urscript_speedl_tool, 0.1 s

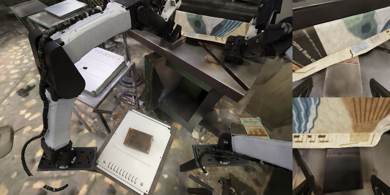R 362 307 421, 26 69 67, 94 0 -35, 92. L 106 286 531, 62 55 56, 68 -1 -74, 93. Camera 563, 1 83 56, 100 -1 0

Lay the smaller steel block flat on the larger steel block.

speedl(in_tool([0.000, 0.000, 0.000, 0.00, 0.00, 0.00]), a=5) # right
rq_move(0) # right
speedl(in_tool([-0.040, 0.010, 0.069, 0.00, 0.00, 0.00]), a=5) # left
rq_move(0) # left
